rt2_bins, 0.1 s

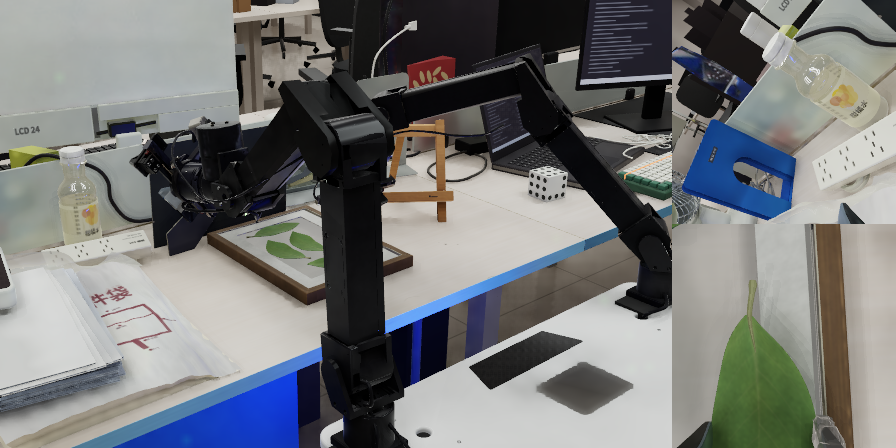R 462 -34 55, 40 -2 -92, -4 -100 0, 43. L 499 326 210, 97 22 -14, 1 -60 -80, 70. Camera -610 830 627, 73 -57 -39, -62 -79 0

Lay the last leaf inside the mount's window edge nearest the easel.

0 129 131 127 128 128 129 147 128 128 128 128 128 128 49
